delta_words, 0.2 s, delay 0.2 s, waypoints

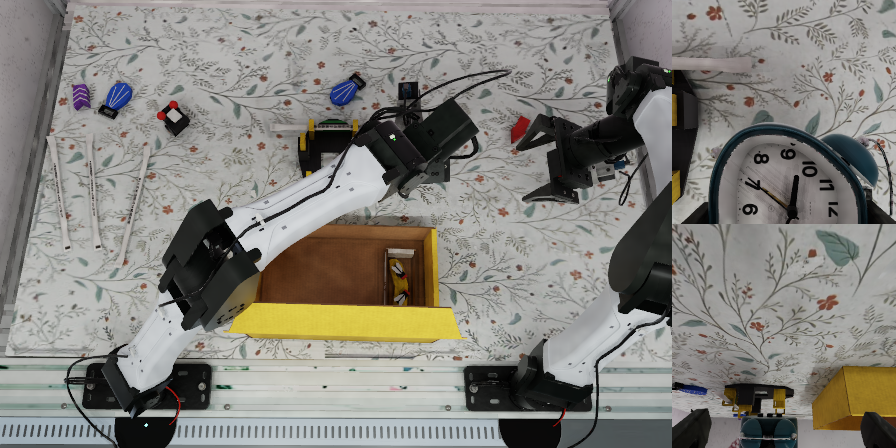R 321 766 344, -52 86 0, -1 0 -100, 90. L 130 756 363, 20 86 47, 98 -20 -5, 72. Camera 867, 1 95 31, 100 -1 0

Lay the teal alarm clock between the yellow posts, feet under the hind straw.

R right 0 tipaway 0 open 1 L left 32 up 49 away 5 tipnear 3 cw 16 tipleft 6 close 10
